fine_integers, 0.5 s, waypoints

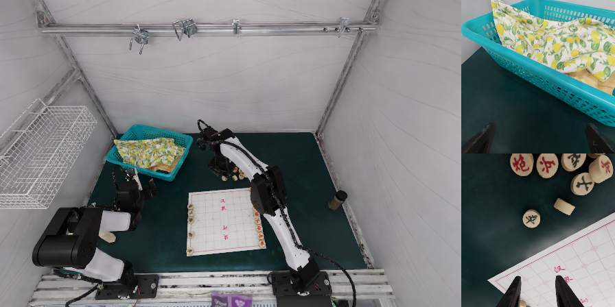R 404 -25 92, 6 2 -100, -50 -86 -5, 35. L 376 330 79, 88 21 -42, 24 -97 1, 93. Camera -127 -52 872, 64 -1 -77, -2 -100 0
40427,-2491,9214,-29939,8084,-811,3473,37639,33001,7872,-25295,-3130,-16142,9340

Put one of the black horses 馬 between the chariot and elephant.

49408,-14632,7878,-27513,13390,-1360,3448,37651,33001,7892,-25288,-3120,-16146,9340
